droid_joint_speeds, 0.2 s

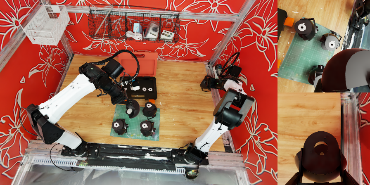R joints -27 111 82 -28 -20 -25, 457 -476 112, 61 6 -79, 7 -100 -2, 59. L joints -38 85 88 -75 28 26, 194 55 254, -7 -54 -84, -92 -29 27, 5. Camera -153 -9 897, 54 1 -84, 6 -100 2

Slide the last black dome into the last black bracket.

[-0.01, -0.47, -0.45, -0.23, -0.66, -0.63, 0.50, 0.01, 0.00, 0.02, -0.01, 0.01, 0.01, 1.00]
